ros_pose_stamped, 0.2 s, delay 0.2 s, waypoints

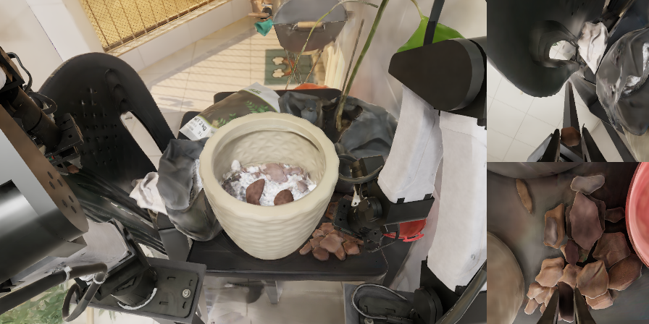R 235 -145 56, 30 18 -94, -18 -95 -24, 13. L 158 383 319, 18 14 -97, 66 -75 2, 19. Camera -112 -13 707, 61 16 -77, 16 -98 -8
right_pose: {position: {x: 0.2345, y: -0.1451, z: 0.0561}, orientation: {x: -0.978, y: 0.110, z: -0.140, w: 0.108}}
right_gripper: {position: 0.0130}
left_pose: {position: {x: 0.1580, y: 0.3835, z: 0.3189}, orientation: {x: -0.930, y: -0.350, z: -0.110, w: 0.033}}
left_gripper: {position: 0.0187}

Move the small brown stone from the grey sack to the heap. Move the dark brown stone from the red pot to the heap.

right_pose: {position: {x: 0.2310, y: -0.1405, z: 0.0428}, orientation: {x: -0.980, y: 0.105, z: -0.131, w: 0.109}}
right_gripper: {position: 0.0000}
left_pose: {position: {x: 0.1192, y: 0.4352, z: 0.3501}, orientation: {x: -0.884, y: -0.448, z: -0.121, w: 0.059}}
left_gripper: {position: 0.0000}
